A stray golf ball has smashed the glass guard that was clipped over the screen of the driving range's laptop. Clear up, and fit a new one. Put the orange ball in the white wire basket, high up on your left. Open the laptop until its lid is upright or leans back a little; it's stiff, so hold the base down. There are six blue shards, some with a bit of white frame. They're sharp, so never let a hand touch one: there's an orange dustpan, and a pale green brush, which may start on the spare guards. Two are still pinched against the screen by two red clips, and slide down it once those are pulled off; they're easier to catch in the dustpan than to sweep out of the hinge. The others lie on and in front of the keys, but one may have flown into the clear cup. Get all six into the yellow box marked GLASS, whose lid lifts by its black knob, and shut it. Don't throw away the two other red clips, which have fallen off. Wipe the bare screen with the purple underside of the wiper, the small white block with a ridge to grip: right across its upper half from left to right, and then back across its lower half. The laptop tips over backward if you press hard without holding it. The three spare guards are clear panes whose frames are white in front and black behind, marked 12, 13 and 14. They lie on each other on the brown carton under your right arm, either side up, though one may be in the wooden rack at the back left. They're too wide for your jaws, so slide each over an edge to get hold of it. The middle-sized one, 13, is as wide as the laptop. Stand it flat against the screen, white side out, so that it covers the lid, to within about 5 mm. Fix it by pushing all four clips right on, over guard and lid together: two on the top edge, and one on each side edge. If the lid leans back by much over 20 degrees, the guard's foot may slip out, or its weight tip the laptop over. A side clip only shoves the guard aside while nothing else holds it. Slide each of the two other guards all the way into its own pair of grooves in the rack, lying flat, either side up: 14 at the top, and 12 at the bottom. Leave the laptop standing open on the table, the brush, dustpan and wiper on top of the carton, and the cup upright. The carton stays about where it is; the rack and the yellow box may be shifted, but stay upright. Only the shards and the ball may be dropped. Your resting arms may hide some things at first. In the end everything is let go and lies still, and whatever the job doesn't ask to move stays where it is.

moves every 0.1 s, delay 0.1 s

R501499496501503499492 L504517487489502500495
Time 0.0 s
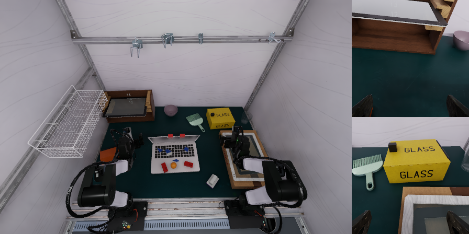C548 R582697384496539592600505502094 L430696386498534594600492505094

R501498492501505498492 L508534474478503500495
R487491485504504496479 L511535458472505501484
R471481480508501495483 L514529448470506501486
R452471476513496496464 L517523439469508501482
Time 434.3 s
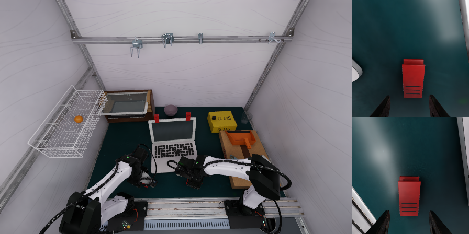C548 R525714314499600501532499595049 L449716322501600501456502410050

R501510501 L501510502
R501509500 L501510501500499500500
R503509499499500499500 L501509500499500500500
R503508499499500498500 L500508499498500501500
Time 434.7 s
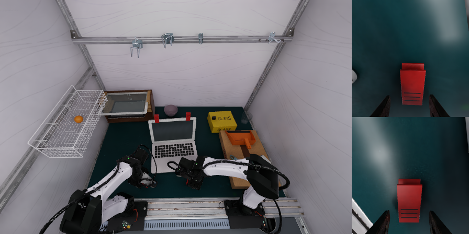C548 R526716314499600501532499595049 L449719321500600500456500410050

R503507499 L499507498
R502505499 L500505499
R501502500 L500503500
L501501502
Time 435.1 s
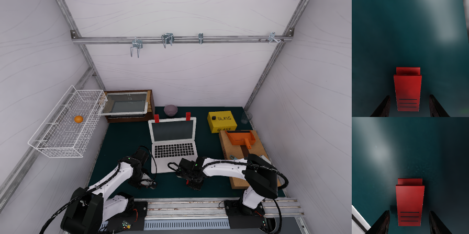C548 R526718313501600500532500595049 L448721320500600498456498410050

L501501502
L501501502
L501501502
L501501502
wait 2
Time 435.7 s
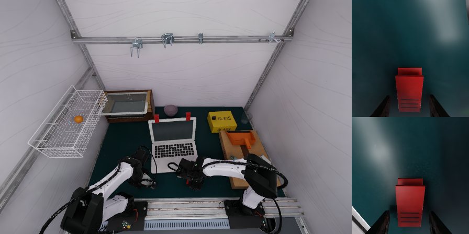C548 R526718313501600500532500595049 L448721320500600499456499410050

hold
R499499501500500500460 L499500500499500500460
R499500501500500500460 L499500500499500500460
R499499501500500500471 L499500500499500500469
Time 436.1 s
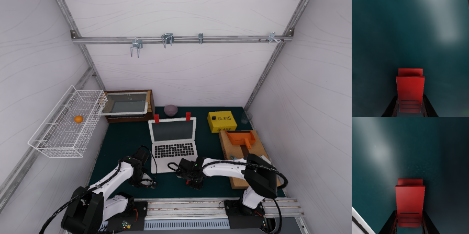C548 R526718313501600500532500595025 L449721320500600499456499410027

R499499501500500500475 L500500500500501500474
R499499501500500500475 L500500500500501500474
R499499501500500500475 L500500500500500500474
hold
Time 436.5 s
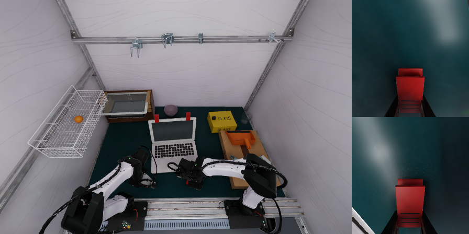C548 R526718313501600500532500595025 L449721320500600499456499410027

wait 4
R504490501501499498490 L497490498499500501490
R507481503501498497490 L494480497498499503490
R500473514507494503490 L498468515508498500490
R492468523513491510490 L501459535518496497490
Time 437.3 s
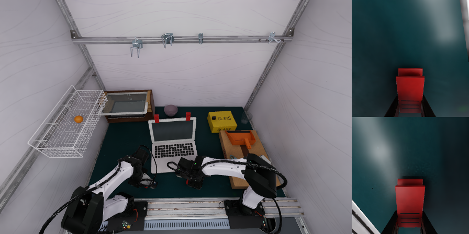C548 R526715314502600500530499595025 L448717321499600499456498410027

R499466541521489516490 L497464547528491496490
R506467556528488520490 L492471552531488495490
R514471566534488518490 L489474557536486495490
R516473569538488515490 L488472564539485494490
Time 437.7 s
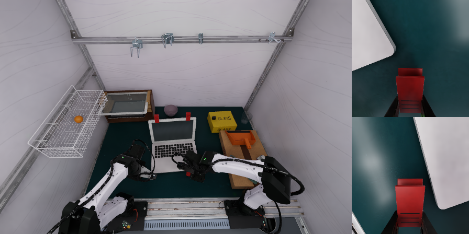C548 R530706327485597520525484596025 L447708334504596526466526410027

R512471570542488511490 L489467567543485494490
R510467571544489509490 L489461572546485493490
R511463571547492506490 L489457571547486493490
R511459572548494504490 L488453571548486493490
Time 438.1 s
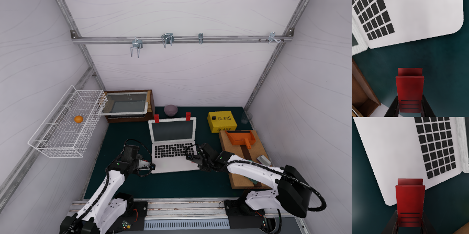C548 R537702345476583550519453586025 L443703350503581558479558421027

R513456570549497500490 L488450567548487493490
R514452569549499498490 L488447563547488493490
R516450565549501496490 L488446557545489493490
R518451562547503494490 L488444553544490493490
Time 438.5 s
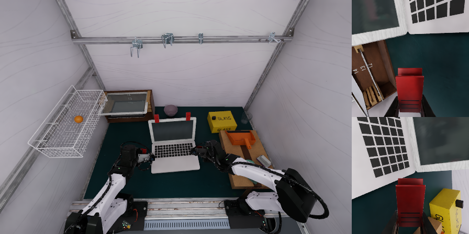C548 R543697364477558578514423562025 L440697365499557582489582443027

R518452558545506492490 L489445548542491493490
R518447556544508492490 L489444543541491493490
R518460552537509490490 L489449541537492493490
R520475547530509489490 L489454539533492494490
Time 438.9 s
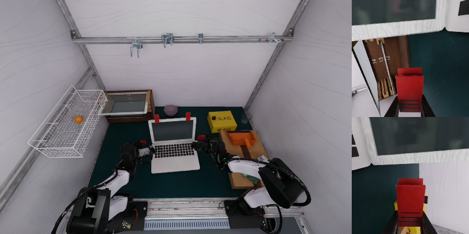C548 R549693381487533593505406534025 L439695376496537593495593463027

R513482540522507492490 L493464536526493495490
R505478535518506496490 L498469534521495496490
R495472528515503501490 L501467532518496496490
R490475521512503503490 L502466530516496496490
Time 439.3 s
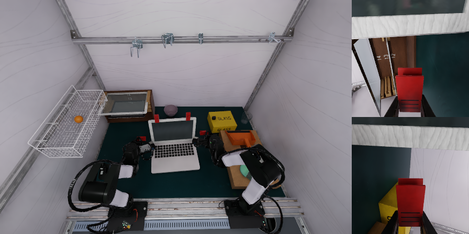C548 R552697392495525597496403525025 L437697384493530595497595470027

R490482511509502503490 L506469520514497497490
R489487504507501503490 L509475512511498497490
R486487499507499504490 L512479507510499497490
R484485498507499504490 L514481506509500496490
